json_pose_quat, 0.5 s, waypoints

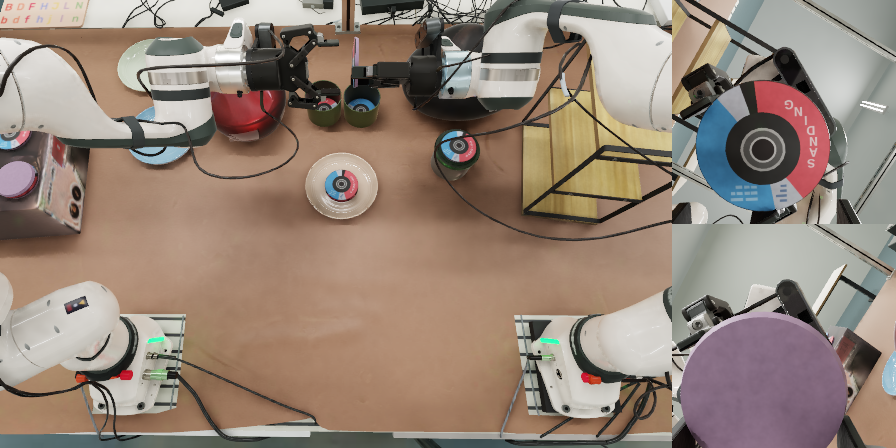R 492 4 384, 1 100 0, 50 0 -86, 88. L 485 25 416, -1 -100 2, 51 1 86, 88. Camera -37 23 1038, 32 1 -95, 0 -100 -2
{"right": {"position": [0.492, 0.004, 0.384], "rotation": [0.683, -0.683, -0.181, -0.187], "gripper": 0.088}, "left": {"position": [0.485, 0.025, 0.416], "rotation": [0.688, 0.676, 0.182, -0.189], "gripper": 0.088}}

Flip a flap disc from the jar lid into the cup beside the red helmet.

{"right": {"position": [0.490, 0.004, 0.385], "rotation": [0.681, -0.686, -0.179, -0.185], "gripper": 0.070}, "left": {"position": [0.482, 0.026, 0.415], "rotation": [0.683, 0.683, 0.179, -0.188], "gripper": 0.089}}
